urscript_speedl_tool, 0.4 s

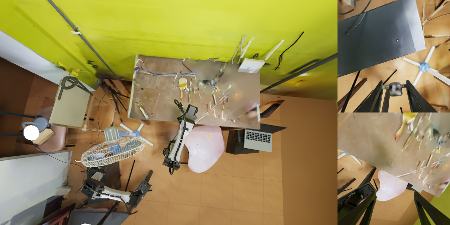R 127 1025 150, 12 95 29, 87 -24 43, 77. L -652 1485 -289, -33 94 3, 15 2 99, 47. Camera 1254, 0 98 17, 100 0 0

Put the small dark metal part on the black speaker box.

speedl(in_tool([0.000, 0.000, 0.000, 0.00, 0.00, 0.00]), a=5) # right
rq_move(42) # right
speedl(in_tool([0.150, 0.053, 0.136, -0.07, 0.32, -0.03]), a=5) # left
rq_move(138) # left
